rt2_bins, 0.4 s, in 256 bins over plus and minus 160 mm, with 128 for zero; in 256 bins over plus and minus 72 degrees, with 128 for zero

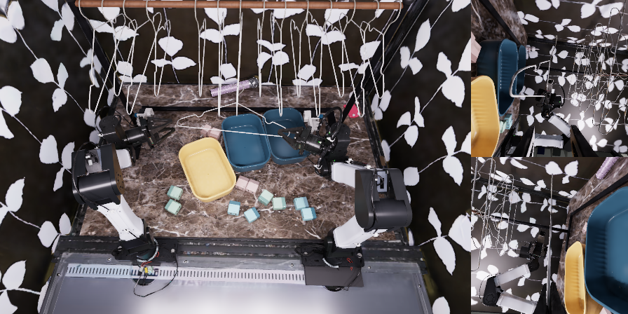R 358 -135 203, 44 89 -6, 15 -14 -98, 3. L 375 246 201, 40 -92 -1, 12 4 99, 36. Camera -170 9 961, 49 1 -87, 3 -100 0

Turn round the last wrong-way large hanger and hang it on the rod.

0 103 188 134 94 79 121 255 127 129 128 128 128 129 159
